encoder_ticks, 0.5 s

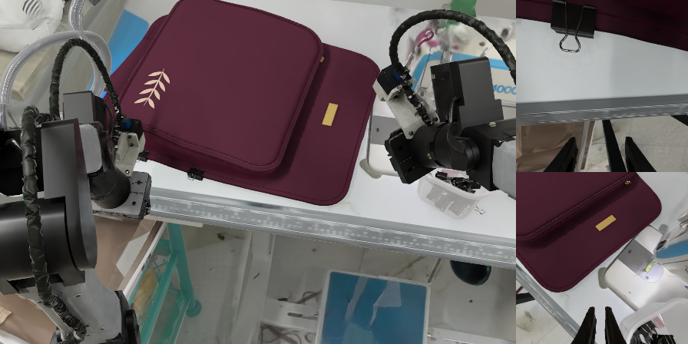R joints 23 86 54 -18 -9 -17, 353 -71 124, 53 39 -76, 66 -75 8, 11. L joints 20 85 35 -25 10 19, 256 310 7, 30 -8 -95, -2 -100 8, 45. Camera -211 28 821, 57 10 -82, 17 -99 0
2313,3024,2658,1846,1950,1860,11,2271,3014,2447,1758,2165,2265,45

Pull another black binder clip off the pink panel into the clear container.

2436,3408,3008,1859,2126,2122,0,2277,2986,2456,1870,2175,2273,45
